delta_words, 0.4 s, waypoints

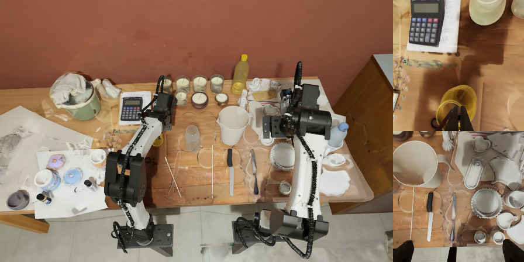R 263 681 421, -1 88 47, 100 0 2, 94. L -188 856 561, -29 82 49, 96 23 17, 3. Camera 1000, -2 85 52, 100 2 0

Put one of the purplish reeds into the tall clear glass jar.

L right 21 up 145 away 4 tipnear 2 cw 1 tipright 1 close 3
